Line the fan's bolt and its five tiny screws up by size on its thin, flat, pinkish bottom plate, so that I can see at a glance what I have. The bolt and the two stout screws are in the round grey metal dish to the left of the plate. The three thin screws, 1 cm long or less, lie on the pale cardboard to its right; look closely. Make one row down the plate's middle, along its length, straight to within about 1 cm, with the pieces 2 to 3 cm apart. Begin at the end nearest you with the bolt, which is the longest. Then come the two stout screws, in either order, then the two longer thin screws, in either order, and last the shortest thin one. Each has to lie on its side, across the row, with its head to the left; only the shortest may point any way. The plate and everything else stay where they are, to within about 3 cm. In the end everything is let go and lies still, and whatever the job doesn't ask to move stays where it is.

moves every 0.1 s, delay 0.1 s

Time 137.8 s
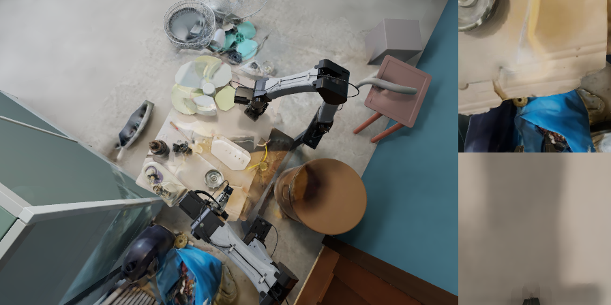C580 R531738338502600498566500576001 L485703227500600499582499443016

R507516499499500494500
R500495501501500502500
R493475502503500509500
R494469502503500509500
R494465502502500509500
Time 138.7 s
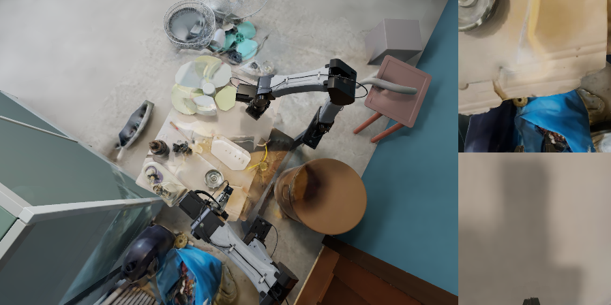C580 R529729335498600499561502579001 L485703227500600499582499443016

R451474458505450505500
R454487457506446501500
R455494458506444499500
R454493459506442500500
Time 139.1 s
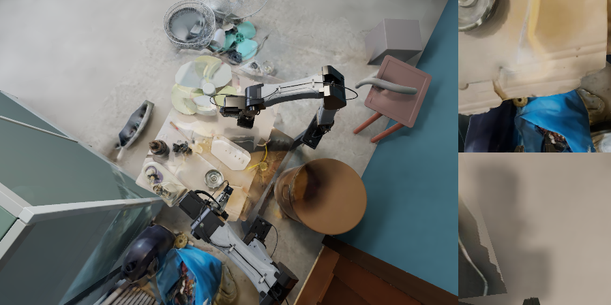C580 R515722322495600499517502599001 L485703227500600499582499443016

R452494459505441501500
R453496458504441501500
R455500459503443501500
R457504459502445501500
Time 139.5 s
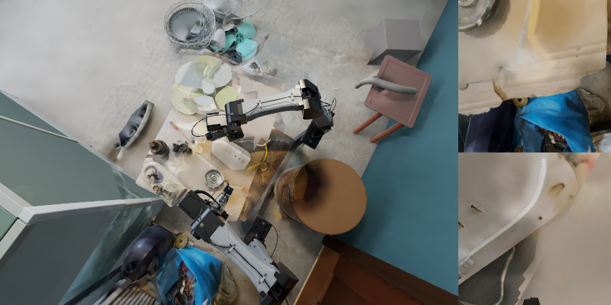C580 R501723309499600499460501592001 L485703227500600499582499443016

R466513468502453501500
R475522475501460501500
R487523486501473500500
R492520491501483501500
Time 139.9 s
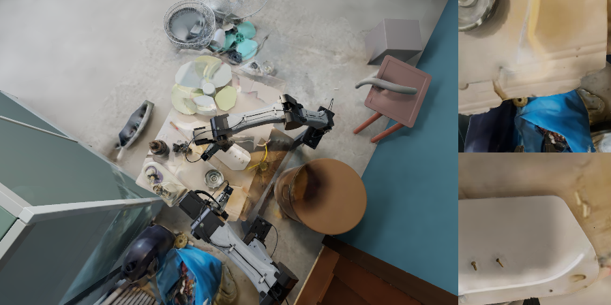C580 R492730300501600499424501565001 L485703227500600499582499443016

R494512493500490502500
R498508494500494501500
R502507495501496499500
R502505495
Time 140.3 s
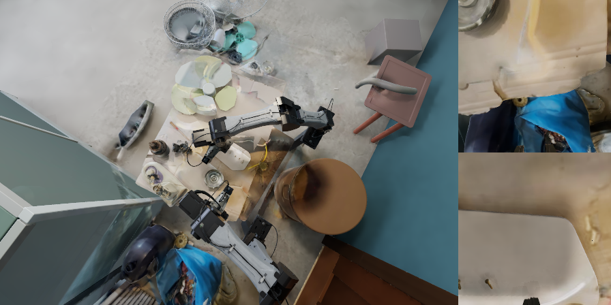C580 R490733300500600499418500558001 L485703227500600499582499443016

R502504495
R502504495
R501503495
R501503495
